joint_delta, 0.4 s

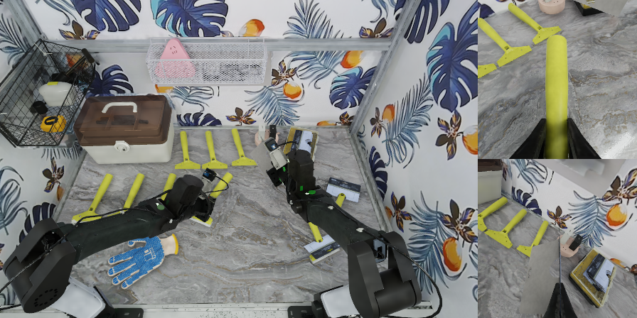R joints 15 81 47 14 -1 -23, 428 -184 195, 89 26 -37, 39 -85 36, 1. L joints -44 90 53 -5 -7 -6, 325 22 114, 61 -42 -67, -56 -83 0, 23. Camera -128 -61 883, 62 -1 -78, -1 -100 0

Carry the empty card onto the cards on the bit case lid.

R473585576507601593499 L543565455596422427477
